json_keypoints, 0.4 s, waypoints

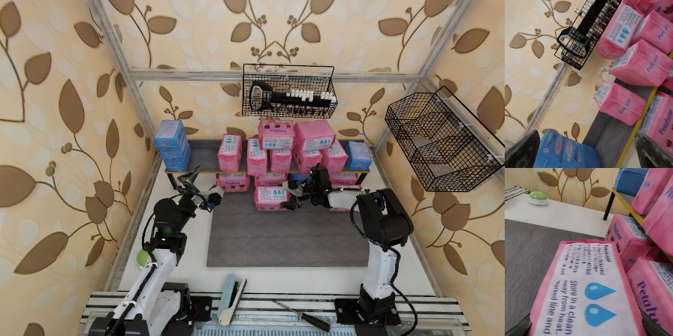R 385 -28 102, 6 96 -27, 98 0 21, 70. L 329 225 290, 90 -43 9, -14 -47 -87, 92. Camera -123 69 882, 64 1 -77, 1 -100 0
{"right": {"points": [377.9, -143.8, 134.2, 340.8, -28.6, 92.2, 428.4, -28.3, 111.4]}, "left": {"points": [220.9, 276.9, 279.2, 320.8, 198.8, 240.9, 336.4, 251.1, 338.6]}}

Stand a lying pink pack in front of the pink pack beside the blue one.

{"right": {"points": [378.4, -144.1, 135.9, 360.0, -28.7, 99.1, 408.0, -28.3, 109.2]}, "left": {"points": [220.2, 276.6, 280.1, 320.4, 198.2, 242.7, 334.9, 250.7, 341.5]}}
